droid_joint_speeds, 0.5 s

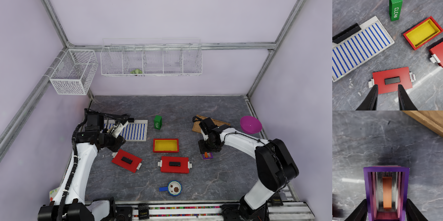R joints 25 97 60 -43 3 17, 299 -174 45, 18 2 -98, 12 -99 0, 52. L joints 4 68 59 -53 21 34, 286 263 187, 47 -33 -82, -58 -81 -1, 30. Camera -118 63 894, 64 -2 -77, -2 -100 1

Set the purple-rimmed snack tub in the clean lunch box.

[0.00, 0.00, 0.01, -0.01, 0.00, 0.00, 0.54, 0.00, 0.00, 0.00, 0.00, 0.00, 0.00, 0.69]
